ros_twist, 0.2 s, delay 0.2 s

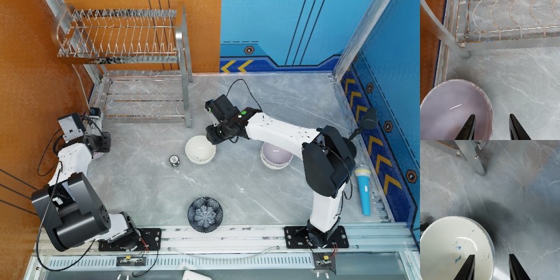R 345 27 94, 35 36 -87, 49 -86 -15, 35. L 334 434 101, 63 10 -77, -1 -99 -14, 35. Camera -134 35 862, 51 0 -86, -1 -100 -1

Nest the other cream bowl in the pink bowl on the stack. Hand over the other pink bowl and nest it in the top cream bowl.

right_twist: {linear: {x: -0.018, y: 0.006, z: -0.101}, angular: {x: 0.02, y: -0.03, z: -0.01}}
right_gripper: {position: 0.036}
left_twist: {linear: {x: -0.009, y: 0.016, z: -0.088}, angular: {x: -0.01, y: 0.02, z: 0.01}}
left_gripper: {position: 0.036}
